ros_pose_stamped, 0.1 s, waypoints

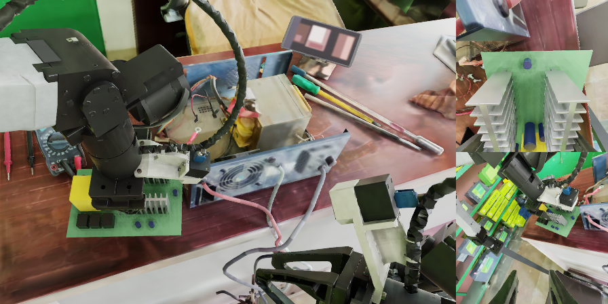R 7 -110 237, 64 68 -36, 47 -72 -52, 34. L 208 15 105, 12 -11 -99, -97 21 -14, 68. Camera -81 3 573, 55 -25 -80, -26 -96 12
right_pose: {position: {x: 0.0066, y: -0.1100, z: 0.2374}, orientation: {x: -0.819, y: -0.091, z: -0.433, w: 0.366}}
right_gripper: {position: 0.0341}
left_pose: {position: {x: 0.2075, y: 0.0146, z: 0.1046}, orientation: {x: -0.624, y: 0.778, z: -0.079, w: 0.011}}
left_gripper: {position: 0.0683}

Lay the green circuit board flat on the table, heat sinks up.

right_pose: {position: {x: 0.0063, y: -0.1093, z: 0.2369}, orientation: {x: -0.819, y: -0.089, z: -0.432, w: 0.367}}
right_gripper: {position: 0.0346}
left_pose: {position: {x: 0.1909, y: 0.0387, z: 0.0568}, orientation: {x: -0.657, y: 0.753, z: 0.012, w: 0.000}}
left_gripper: {position: 0.0576}
